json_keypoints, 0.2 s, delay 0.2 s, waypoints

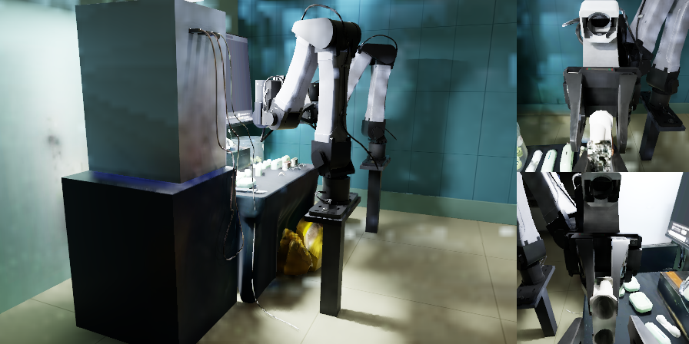R 219 -14 182, 7 100 -2, 100 -7 -2, 36. L 219 20 184, -6 -100 -2, -100 6 3, 15. Camera -209 1203 270, 40 -89 -21, -91 -41 0
{"right": {"points": [210.9, -133.7, 183.8, 191.0, -12.1, 182.4, 246.8, -15.8, 181.2]}, "left": {"points": [226.2, 139.8, 187.0, 201.4, 21.1, 184.7, 236.3, 19.0, 183.7]}}

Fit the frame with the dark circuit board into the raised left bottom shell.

{"right": {"points": [211.9, -133.7, 183.1, 197.1, -12.6, 182.1, 240.6, -15.1, 181.6]}, "left": {"points": [225.3, 139.9, 187.0, 203.7, 20.9, 184.7, 234.0, 19.3, 183.7]}}
